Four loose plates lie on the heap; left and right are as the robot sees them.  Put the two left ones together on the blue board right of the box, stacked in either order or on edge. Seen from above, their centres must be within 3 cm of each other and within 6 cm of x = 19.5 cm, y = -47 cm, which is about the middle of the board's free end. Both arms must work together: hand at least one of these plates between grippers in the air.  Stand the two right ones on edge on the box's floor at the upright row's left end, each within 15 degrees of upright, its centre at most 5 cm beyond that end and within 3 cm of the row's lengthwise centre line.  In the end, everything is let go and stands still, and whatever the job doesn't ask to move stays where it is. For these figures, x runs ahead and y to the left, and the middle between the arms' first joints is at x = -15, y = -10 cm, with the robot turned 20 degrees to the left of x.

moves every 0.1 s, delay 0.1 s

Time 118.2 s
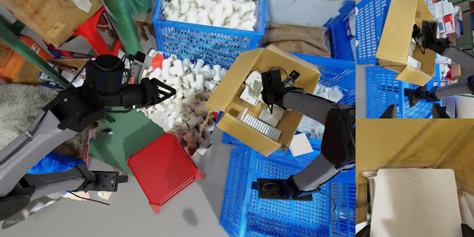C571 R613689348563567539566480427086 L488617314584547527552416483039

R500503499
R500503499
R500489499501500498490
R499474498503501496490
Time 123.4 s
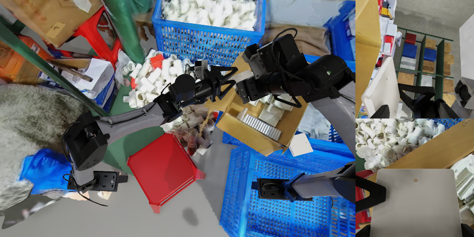C571 R552632328488589543591493541086 L540626334591495541486403520054

R495491500503499505490 L503520501497500505500
R495491500503499505490 L503520501497500505500
R495491500503498504490 L503520500497500505500
R495490500503498505490 L503519500497500505500
R494489501503499505490 L502518500497500505500
R494489501503499505490 L502518500497500505500
R494489501503499505490 L502518500497500505500
R495489501503498505490 L493495497501501499500
R495489501503498505490 L484471493505502492500
R494489501503498505490 L476472490505502493500
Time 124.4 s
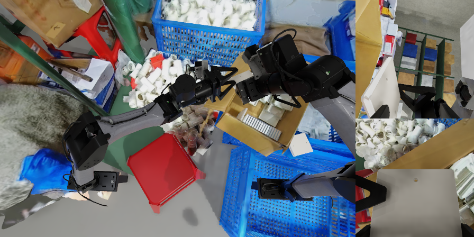C571 R552633328488590543591493541086 L540627334591495541486403520054

R494489500503499505490 L470474487504501494500
R497489502504500503490 L474493488500502502500
R501489504505501502490 L481511491497502509500
R502489504505501501490 L498515500496500509500
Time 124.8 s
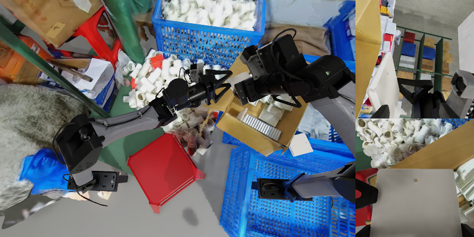C571 R550633327483590541590497543086 L536627331591494541485403520054

R503489504505501501490 L511519506496497508500
R503489504505502500490 L517517509497497507500
R502489503505501501490 L519518511497498507500
R497490500504500502490 L515518507497498507500
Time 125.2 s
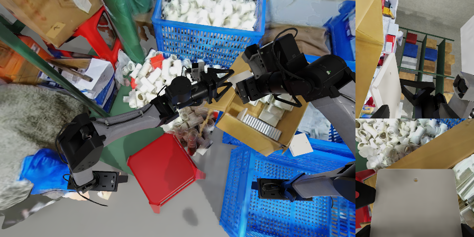C571 R552632328487589543591493541086 L538627333591496541487403521054

R492490497503498504490 L511518504497498507500
R491490497502497505490 L507518501497499506500
R491490497502497505490 L505519499498499506500
R491490497502497505490 L504519498498499506500
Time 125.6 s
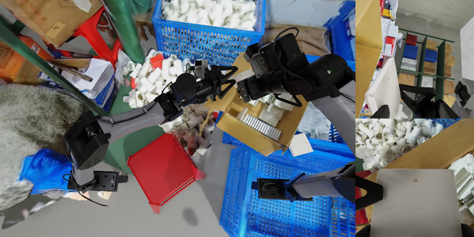C571 R553632329488589544591492540086 L541627335591497542487403521054

R491490497502498505490 L504519498498499506500
R491490497502498505490 L503517497498501505500
R491490497502498505490 L501516496498502505500
R491490497502497505490 L501516496498502505500
R491490497502497505490 L501516497498501505500
R491490497502497505490 L501516497498501505500
R491490497502498505490 L501516497498501505500
R491490497502498505490 L501516497498501505500
R491490497502498505490 L501516497498501505500
R491490497502497505490 L501516497498501505500
R491490497502497505490 L501516497498501504500
R491490497502498504490 L493493497502501498500
R491490497502498504490 L485470496506501492500
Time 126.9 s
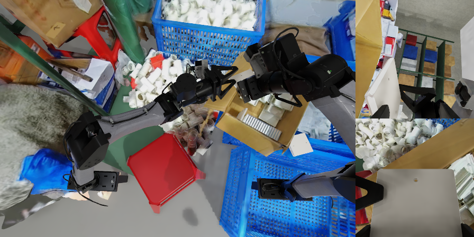C571 R553632329488589544591492540086 L541627335591496542487403521054

R491490497502498504490 L478470493506501492500
R492490498503498504490 L472470491505501493500
R495490500503499503490 L471472489504501494500
R500490503504501502490 L472474490504501495500
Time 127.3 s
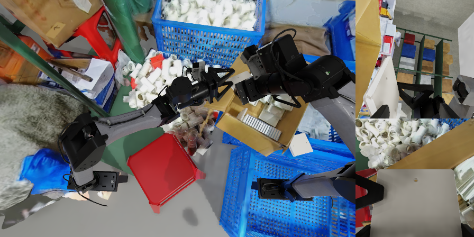C571 R550633327484590541590496543086 L537627333591494542485403519054

R506489506505502501490 L484493491502502498500
R509489508506504499490 L494512492501502501500
R510490509506504499490 L498515493501503502500
R511489509506504498490 L498519493500503503500
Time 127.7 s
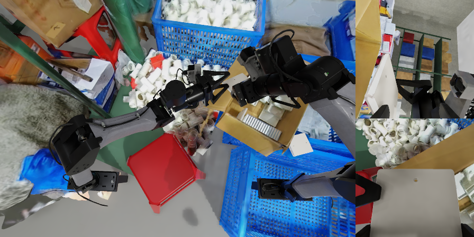C571 R548633326480590539589500546086 L534627331591493541484403519054

R512489509506505498490 L498521496499502504500
R511489509507504498490 L497522497498501505500
R511489509507505498490 L498522498498501505500
R512489509507505498490 L499522498498501506500
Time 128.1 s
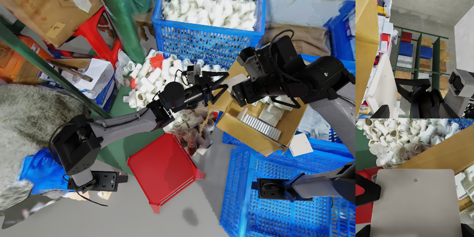C571 R548633325480590539589500546086 L533627330591491541482403517054

R512489510507505498490 L499521498498501506500
R513489510507505498490 L499521498498501506500
R512489510507505498490 L497523500496501508500
R512489510507505498490 L496525502494500510500
R512489510507505498490 L496525502494500509500
R512489510507505498490 L496525501495500509500
R512489510507505498490 L496525501495500509500
R511490509506504498490 L496525502495500509500
R511490509506504498490 L496525502495500509500
R510490508506504498490 L496524501495500509500
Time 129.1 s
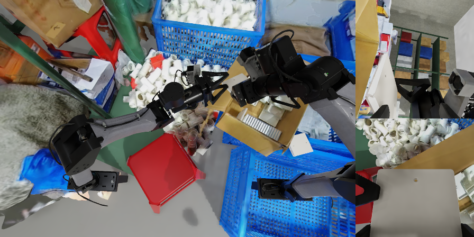C571 R548633325480590539589500546086 L533627330591491541482403517054

R509490508506504498490 L496525501495500509500
R509490508506504499490 L496525501495500509500
R509491508506504499490 L496524501495500509500
R508491508505504499490 L496525501495500509500
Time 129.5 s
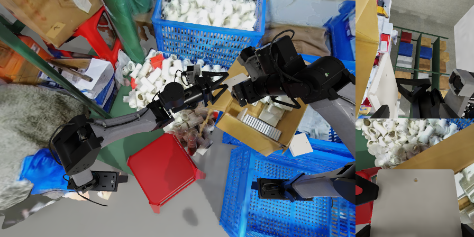C571 R548632326481590540589499546086 L533627330591491541482403517054

R508491508505504499490 L497500501498501504500
R508491508505504499490 L497475501502501498500
R508491507505504499490 L495470502501501498500
R507492507505503499490 L493466502500501497500
R506494507504503499490 L485466498502502495500
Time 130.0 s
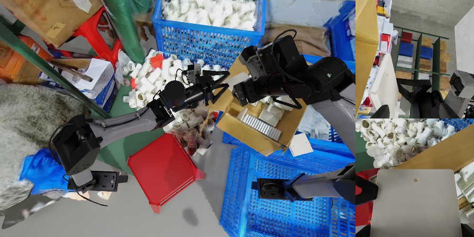C571 R549631326481589542589498545086 L534626331591491541482403518054

R505498506502503499490 L478465493504502493500
R504500507502502499490 L480483493501500499500
R504503504 L484497494499497504500
R507513499495501496490 L493492501500496501500
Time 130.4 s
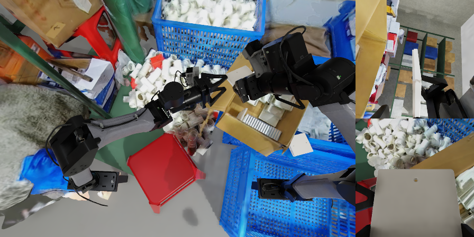C571 R548626328478584549590497544086 L532632329592499540489403522054

R507520497492501494490 L501485505503496498500
R507523496491501493490 L503480506504497496500
R507524495491501493490 L505482506505497496500
R507526495490501493490 L505477506505497495500
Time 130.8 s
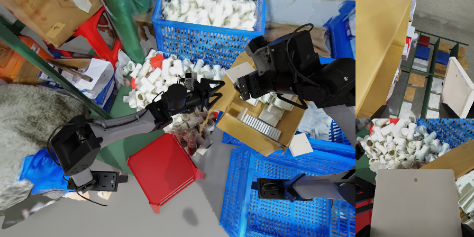C571 R548623329477582552590498543086 L532641329591510540498404528054

R507526495490501493490 L504468506506497492500
R507526495490501493490 L502459506507497490500
R507526495490501493490 L501454506508497489500
R507526495490501493490 L501454507508497489500
